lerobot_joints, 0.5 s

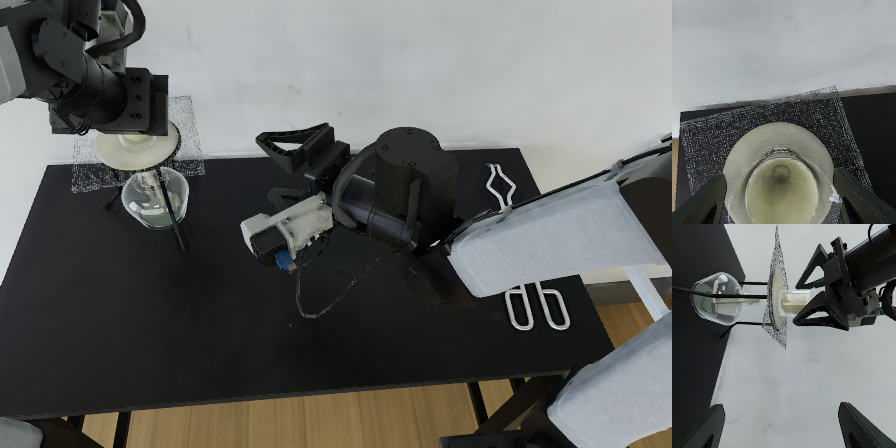R joints 35 88 26 54 -16 -90, 310 29 173, 62 78 -12, 10 8 99, 81. L joints -8 86 69 -35 -4 -3, 400 202 183, 61 -3 -79, -6 -100 -1, 78. Camera -83 10 573, 61 -9 -79, -9 -99 4
{"right_j1.pos": 35.4, "right_j2.pos": 88.0, "right_j3.pos": 26.4, "right_j4.pos": 54.4, "right_j5.pos": -15.8, "right_j6.pos": -90.4, "right_grip.pos": 88, "left_j1.pos": -8.5, "left_j2.pos": 86.3, "left_j3.pos": 68.8, "left_j4.pos": -34.5, "left_j5.pos": -3.6, "left_j6.pos": -3.3, "left_grip.pos": 85}

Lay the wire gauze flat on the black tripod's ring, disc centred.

{"right_j1.pos": 35.4, "right_j2.pos": 88.0, "right_j3.pos": 26.4, "right_j4.pos": 54.4, "right_j5.pos": -15.8, "right_j6.pos": -90.4, "right_grip.pos": 89, "left_j1.pos": -8.8, "left_j2.pos": 82.3, "left_j3.pos": 71.1, "left_j4.pos": -40.4, "left_j5.pos": -3.8, "left_j6.pos": -3.5, "left_grip.pos": 85}
